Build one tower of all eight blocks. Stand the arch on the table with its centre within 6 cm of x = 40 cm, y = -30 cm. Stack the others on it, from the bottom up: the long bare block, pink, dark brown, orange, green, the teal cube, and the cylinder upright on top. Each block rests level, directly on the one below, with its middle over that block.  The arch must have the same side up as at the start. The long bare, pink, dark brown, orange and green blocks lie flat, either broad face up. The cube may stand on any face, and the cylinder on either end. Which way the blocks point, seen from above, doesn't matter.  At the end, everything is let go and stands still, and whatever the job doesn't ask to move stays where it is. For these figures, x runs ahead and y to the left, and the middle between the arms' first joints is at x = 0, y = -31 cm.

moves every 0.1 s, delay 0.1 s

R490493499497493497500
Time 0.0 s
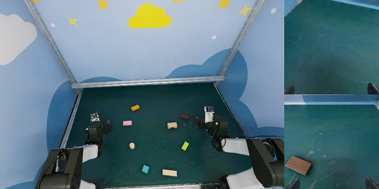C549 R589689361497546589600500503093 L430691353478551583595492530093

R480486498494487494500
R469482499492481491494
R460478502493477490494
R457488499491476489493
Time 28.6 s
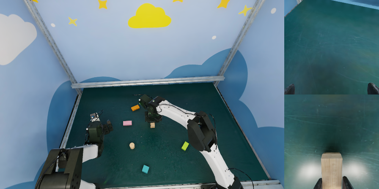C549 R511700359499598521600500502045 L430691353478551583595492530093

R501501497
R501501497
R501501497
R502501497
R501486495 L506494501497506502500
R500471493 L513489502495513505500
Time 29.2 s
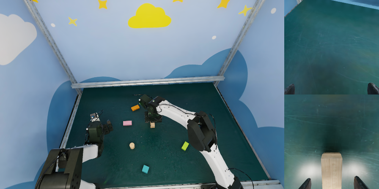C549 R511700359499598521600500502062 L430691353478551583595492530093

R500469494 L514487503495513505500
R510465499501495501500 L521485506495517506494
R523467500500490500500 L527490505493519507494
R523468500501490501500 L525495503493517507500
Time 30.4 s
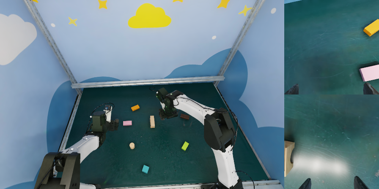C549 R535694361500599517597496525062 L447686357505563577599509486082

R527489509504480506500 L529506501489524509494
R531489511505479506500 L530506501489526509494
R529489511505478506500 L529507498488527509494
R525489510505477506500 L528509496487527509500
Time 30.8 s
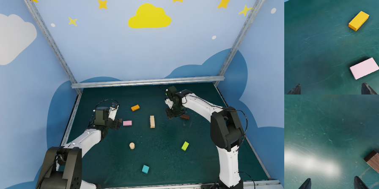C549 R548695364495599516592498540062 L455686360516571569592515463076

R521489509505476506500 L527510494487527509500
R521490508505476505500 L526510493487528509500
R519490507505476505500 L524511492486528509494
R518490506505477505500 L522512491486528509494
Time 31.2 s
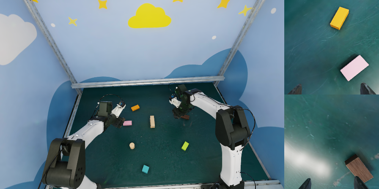C549 R556697366492599515584499555062 L461687361524578558580518443073

R515491505505477506500 L520513489486528509494
R514493504505477506500 L519514487485528509500
R511494504504477505500 L517515486485528509500
R509496504504478505500 L515514485485527509500
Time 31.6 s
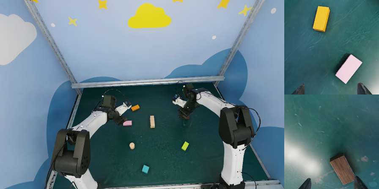C549 R565697368487598514571500571062 L466689363529586542560518422066

R502496502503482505500 L511512483488521506500
R501498502503483505500 L509511482487520506494
R500501502502484505500 L508511483487520505494
R500502502501486505500 L508509487488518505500
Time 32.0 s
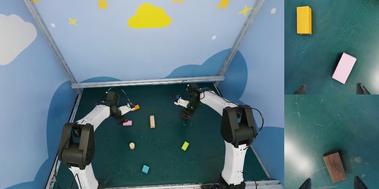C549 R568697369484598513559499581062 L468691363528591530543516411061

R501504502501485505500 L508510485487520505500
R500505502501483505500 L507510482486521506500
R498502502501486505500 L506509483488518505500
R497501502501486505500 L505509481487518505500
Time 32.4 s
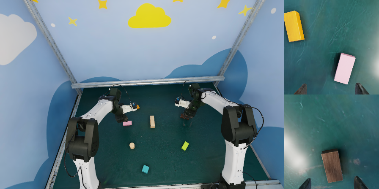C549 R570699369482598511549499587062 L469693364528594521529513405061

R496501502501485505500 L503509480486519506500
R496501501500487505500 L503507483488516505500
R496501500500490504500 L502508482489513505500
R496499499499494504500 L500507479490508504500
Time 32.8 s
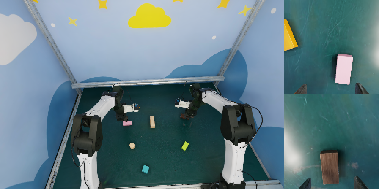C549 R570700370480598510539498592062 L471694364526596512514508401061

R495498499499496505500 L500505483491505503500
R495498499499497505500 L500505485492504502500
R495498499499498505500 L500504487493503501500
R496499498499499504500 L500505488493502501500
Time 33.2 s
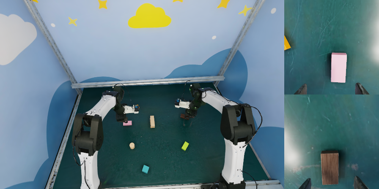C549 R570700370478597509535499594062 L471694362525597507509505401061

R497499499 L501503490495501501500
R498499499 L501501494497500500500
L501500497
hold
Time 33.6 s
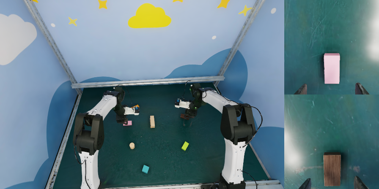C549 R569700369476597508535501594062 L471695359524597502507501400061

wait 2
R501506501 L500509501
R501511501 L500517501
R501513501 L499520500
R501515500 L499523499
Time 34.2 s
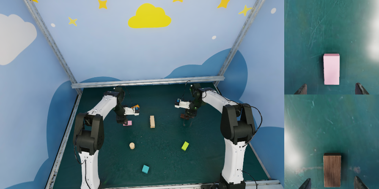C549 R569700370476597508535501594062 L471696359524597502507501400061

R501515499 L499522500
R501516498 L499520501
R502515498 L500518502
R501513497 L500514501
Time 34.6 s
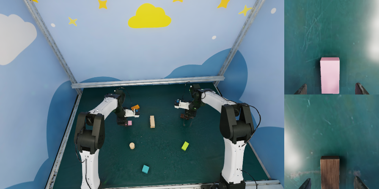C549 R569703370476597509535500594062 L471702359524597502507500400061

R501512497 L499514500
R501512497 L499514499
R501512496 L499515499
R501512496 L499514499
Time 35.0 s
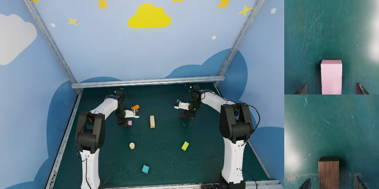C549 R569705371476597509535500594062 L471704359524597503507501400061

R501511496 L499512499
R501510496 L499510499
R501509496 L499508499
R501508496 L499508498
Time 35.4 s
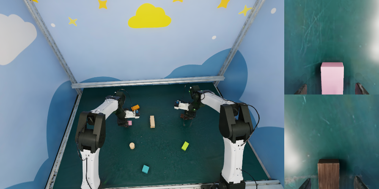C549 R569706371476597509535500594062 L471705360524597503507501400061

R501507496 L499508497
R501507496 L499507497
R501506496 L499506498
R501504498 L500504499
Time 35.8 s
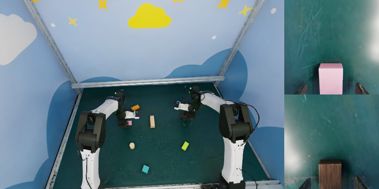C549 R569707370476597509535500594062 L471706359524597502507501400061

hold
hold
hold
hold
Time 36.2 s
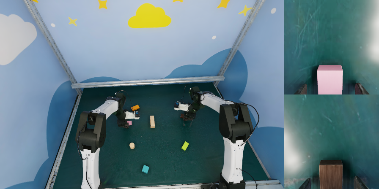C549 R569708370476597509535500594062 L471707359524597502507500400061

hold
L500499500500500500460
L500499500500500500460
L500499500500500500460
L500499500500500500473
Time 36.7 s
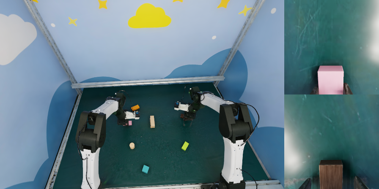C549 R569708370476597509535500594062 L471707359524597502507500400028

L500499500500500500473
L499499500500500500473
L500488499
L501477498
L511468499500492500490
L521460502502484499490
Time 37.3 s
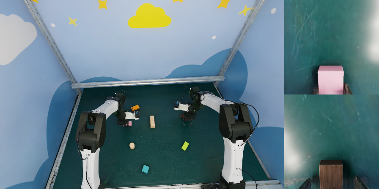C549 R569708370476597509535500594062 L471707358524597500509497400028

L532459505504477499490
L538461506505474499490
L537466507505471499490
L533470509505470500490
